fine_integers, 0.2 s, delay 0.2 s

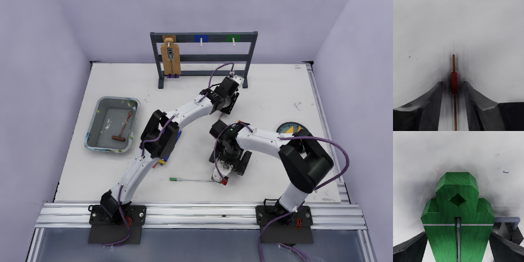R 232 -129 18, 0 -1 -100, 43 90 -1, 86. L 464 -114 20, 57 -33 -75, -51 -86 0, 30. Camera -148 8 966, 46 1 -89, 0 -100 -1
23152,-12866,1801,-6909,-30619,128,8553,46402,-11392,2043,26858,-7307,10071,2968

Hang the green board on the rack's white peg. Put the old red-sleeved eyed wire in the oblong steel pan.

23013,-12751,1830,-6930,-30527,33,8600,46789,-11772,2150,26756,-7262,10197,2990
